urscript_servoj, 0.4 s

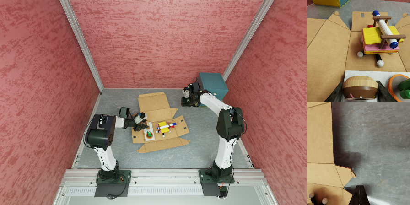R joints 13 116 94 -41 -13 9, 474 -158 112, 38 31 -87, 18 -95 -26, 0. L joints -6 104 45 1 58 53, 330 123 61, 17 -88 -45, -98 -20 2, 49. Camera -130 85 869, 64 -2 -77, -1 -100 2
servoj([0.2273, 2.0234, 1.6448, -0.7174, -0.2263, 0.1611]) # right
rq_move(255) # right
servoj([-0.1087, 1.8160, 0.7911, 0.0136, 1.0130, 0.9283]) # left
rq_move(122) # left

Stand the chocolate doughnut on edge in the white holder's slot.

servoj([-0.1170, 1.8381, 0.7753, 0.0751, 1.0506, 0.9268]) # left
rq_move(126) # left
